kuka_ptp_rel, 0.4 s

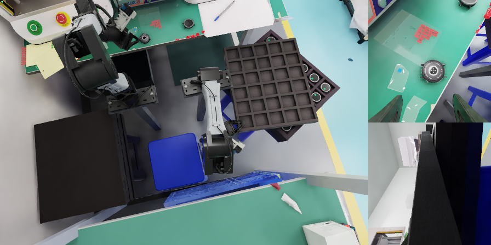R joints 171 172 71 -74 -68 -86, -181 -291 -113, 22 -97 -4, -2 3 -100, 28. L joints 9 73 35 -35 36 60, 249 103 66, 34 -54 -77, -83 -56 2, 65. Camera -314 -27 799, 21 -1 -98, -21 -98 -4

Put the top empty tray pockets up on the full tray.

R: PTP_REL {A1 -0.08, A2 -0.02, A3 0.20, A4 0.01, A5 -0.10, A6 0.35}
R: GRIP(55.9)
L: GRIP(66.2)
